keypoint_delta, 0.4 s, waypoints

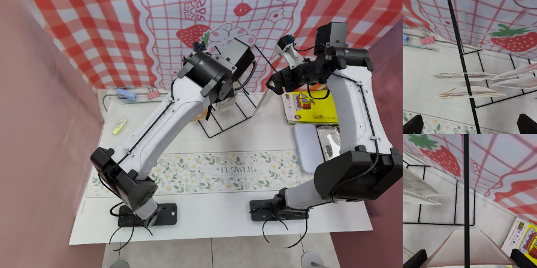R 261 546 430, -30 83 47, 86 1 51, 84. L 10 506 360, -14 82 56, 97 0 25, 95. Camera 799, 1 92 39, 100 -1 0

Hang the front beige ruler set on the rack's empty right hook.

R494501511503501498491501496 L500500500500500499500500499
